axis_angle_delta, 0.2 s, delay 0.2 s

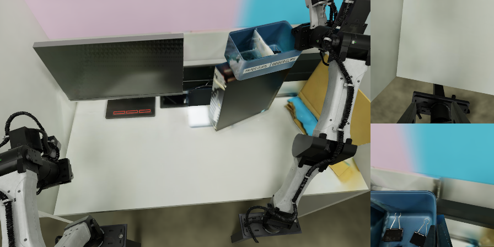R 499 -397 427, 87 20 -44, 22 -97 0, 3. L 165 366 192, 18 5 -98, 20 -98 -1, 40. Camera -86 -10 889, 51 -3 -86, -8 -100 -1

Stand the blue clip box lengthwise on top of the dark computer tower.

right position: 0.2 -0.2 -1.1; rotation: -0.26 0.92 -0.28 1.7; gripper: 1.7
left position: 0.0 0.0 0.0; rotation: 0.66 0.59 -0.46 0.1; gripper: 4.0
